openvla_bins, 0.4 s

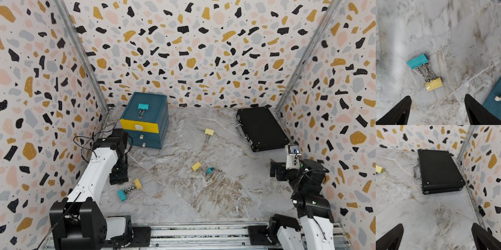R 399 152 762, 11 -36 93, 99 -5 -14, 89. L -290 213 786, -21 58 79, -22 -81 54, 71. Camera 874, 3 -66 -75

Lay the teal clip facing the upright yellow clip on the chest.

128 128 128 128 128 128 255 122 148 134 125 116 105 203
